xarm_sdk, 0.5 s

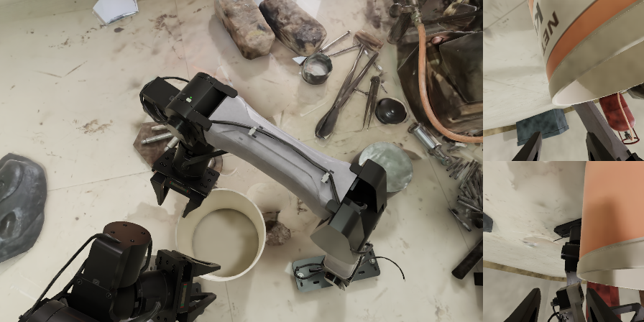R 176 109 226, -44 47 -76, -60 -79 -14, 46. L 33 65 239, -4 -72 -69, 90 -33 29, 45. Camera 41 11 787, 33 -7 -94, -20 -98 0
right.set_servo_cartesian([176.5, 109.2, 226.1, -169.7, 39.3, -30.9])
right.set_gripper_position(428)
left.set_servo_cartesian([32.9, 65.5, 239.3, 157.3, 41.4, 54.3])
left.set_gripper_position(417)

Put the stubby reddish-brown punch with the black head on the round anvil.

right.set_servo_cartesian([236.5, 111.5, 261.0, -158.5, 19.6, -21.1])
right.set_gripper_position(429)
left.set_servo_cartesian([111.4, 82.2, 305.8, 135.6, 13.8, 37.8])
left.set_gripper_position(426)
